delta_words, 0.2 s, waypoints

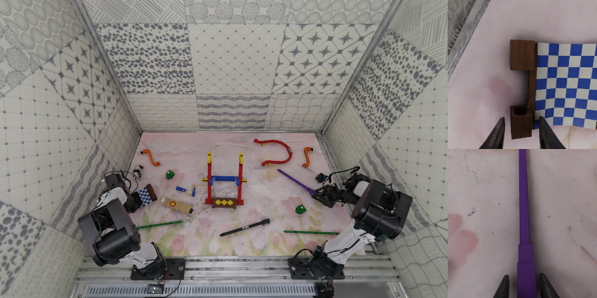R 452 858 424, -47 76 45, 70 1 72, 32. L -415 854 353, -16 97 20, 83 2 55, 37. Camera 881, 0 77 64, 100 0 0

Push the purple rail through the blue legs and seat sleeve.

R right 1 up 1 away 1 tipaway 1 close 32 L right 0 tipaway 0 close 37
